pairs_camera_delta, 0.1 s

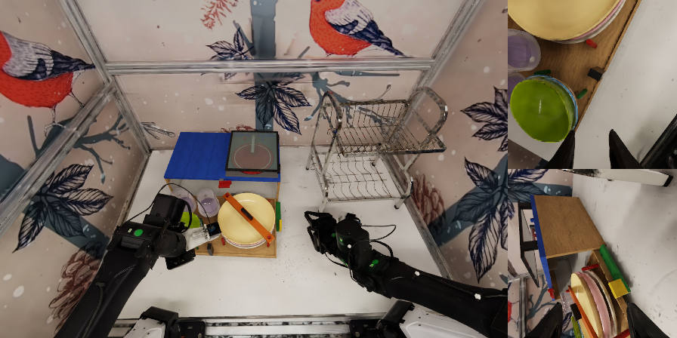R 180 170 733, -43 -32 85, 23 87 44, 57. L -186 223 649, 12 38 92, 36 84 -39, 31. Camera 797, -1 -64 -77

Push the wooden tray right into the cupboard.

R: position x=+0 y=+0 z=+0 grip=+1 | L: position x=+16 y=+0 z=-5 rotation rx=+3.4 ry=-4.3 rz=-14.6 grip=+1
